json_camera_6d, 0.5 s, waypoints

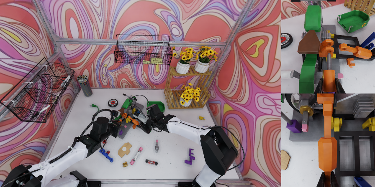R 0 207 806, -59 29 75, 48 -62 62, 7. L -136 182 767, 40 -19 90, 88 36 -32, 15. Camera 818, 2 -70 -72
{"right": {"position": [0.000, 0.207, 0.806], "rotation": [-0.649, -0.727, -0.226, 0.479, -0.621, 0.621], "gripper": 0.007}, "left": {"position": [-0.136, 0.182, 0.767], "rotation": [0.263, -0.912, -0.314, 0.877, 0.362, -0.315], "gripper": 0.015}}

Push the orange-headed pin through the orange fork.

{"right": {"position": [-0.007, 0.207, 0.809], "rotation": [-0.652, -0.725, -0.220, 0.479, -0.620, 0.621], "gripper": 0.000}, "left": {"position": [-0.136, 0.182, 0.765], "rotation": [0.262, -0.912, -0.317, 0.877, 0.362, -0.315], "gripper": 0.000}}
